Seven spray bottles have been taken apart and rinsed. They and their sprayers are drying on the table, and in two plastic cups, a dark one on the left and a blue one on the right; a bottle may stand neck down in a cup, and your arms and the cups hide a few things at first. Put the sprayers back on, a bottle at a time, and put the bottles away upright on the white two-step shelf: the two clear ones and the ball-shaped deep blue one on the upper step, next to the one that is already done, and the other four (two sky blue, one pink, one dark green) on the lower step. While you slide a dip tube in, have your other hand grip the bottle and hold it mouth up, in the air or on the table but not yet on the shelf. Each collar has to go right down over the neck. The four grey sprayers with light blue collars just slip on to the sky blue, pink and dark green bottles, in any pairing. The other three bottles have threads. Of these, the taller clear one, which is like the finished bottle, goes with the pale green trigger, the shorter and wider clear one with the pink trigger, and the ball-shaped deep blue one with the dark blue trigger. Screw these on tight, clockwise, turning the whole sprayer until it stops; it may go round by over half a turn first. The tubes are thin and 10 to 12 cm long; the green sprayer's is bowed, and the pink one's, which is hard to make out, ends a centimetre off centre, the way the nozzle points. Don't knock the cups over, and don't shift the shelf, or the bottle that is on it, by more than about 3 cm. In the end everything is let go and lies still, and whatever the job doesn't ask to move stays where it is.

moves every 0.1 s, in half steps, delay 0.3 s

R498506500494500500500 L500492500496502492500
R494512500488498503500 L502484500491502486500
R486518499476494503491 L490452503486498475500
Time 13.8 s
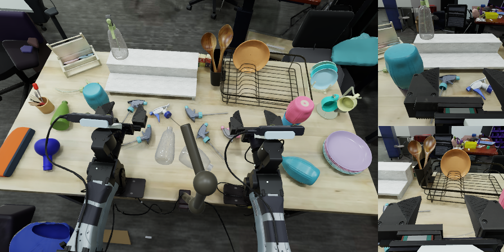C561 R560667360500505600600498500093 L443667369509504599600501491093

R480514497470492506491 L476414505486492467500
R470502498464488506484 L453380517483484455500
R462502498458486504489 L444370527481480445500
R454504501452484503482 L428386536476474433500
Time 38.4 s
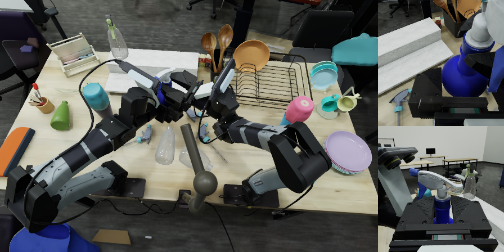C561 R481636370415480548549499587033 L487659372551538577582505443083

R534526472493486490500 L518518473495532516490
R545524473495484486500 L524520463495548522490
R557500489501486484506 L527516454498572526490
R571482508505490482506 L525522446498588532490
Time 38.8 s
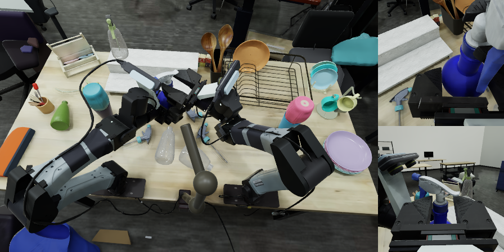C561 R484633369416477549551498586044 L487661371552541575581507441083

R584460529507494476505 L519526447498598526490
R576444530502486472500 L527516442497610516490
R561438518494476468500 L525496444495608490490
R551452509482470467500 L521478445492602472490
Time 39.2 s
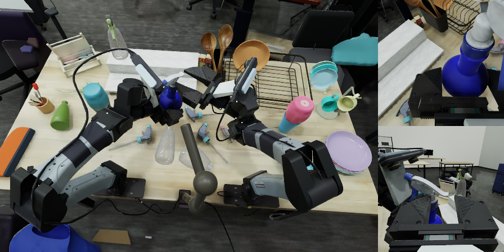C561 R495631369415479548551492586049 L490661368564547561562516423083

R530472498468464468500 L511472453490580461490
R514486493456460473500 L506464464485560455490
R487512491445456477500 L503470480486534465490
R471530488437454482500 L500478494486516475490
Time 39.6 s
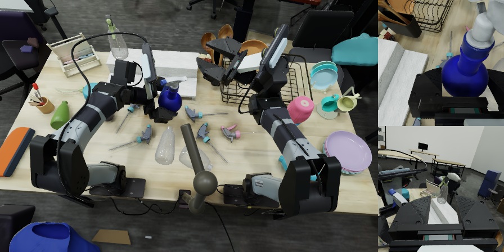C561 R513610377414484549552474582051 L490663367582553521516514402083

R449548481433452484500 L502484492489508483490
R436554476433454484500 L503486488489504487490
R414570465437456480500 L503488486489504487490
R405580455440460473500 L503490486487502489490
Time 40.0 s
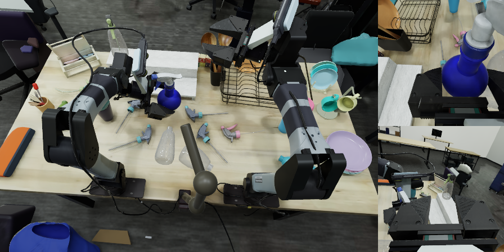C561 R513601380408499539538477589051 L490662368589544506501511401083

R398590440452460465500 L503490488487502489490
R398594430462460460500 L503490488487502489490
R411588425474462461500 L501492490487502491490
R428578426480464467500 L502496492492500492490
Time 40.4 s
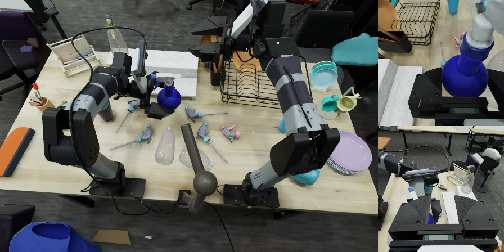C561 R502605380404514524522489597051 L490661368590543505500512401083

R449566443483474481500 L502496496494500496490
R457554456482480493500
R468558468480486499500
R475560475480490501500
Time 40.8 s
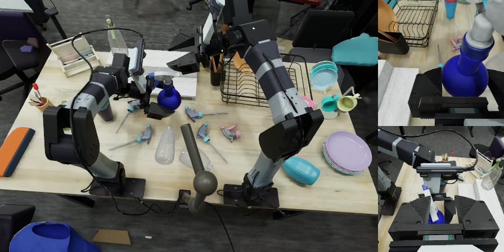C561 R485615372406534505502490600051 L490660367592540503500507400083

R483544477482492503500
R488532475484492503500
R488532475478492501500 L502496500
R490532473476492499500 L502496500
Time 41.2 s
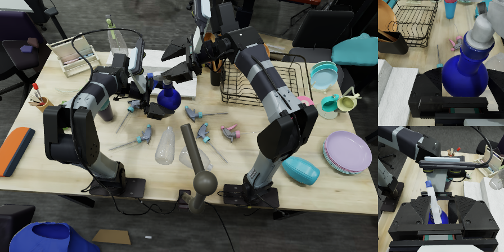C561 R481622370407536501498490600051 L490660367592540502500506400083

R490534473474492498500
R492534470472492496500
R492534470472490496500
R494534470472492496500
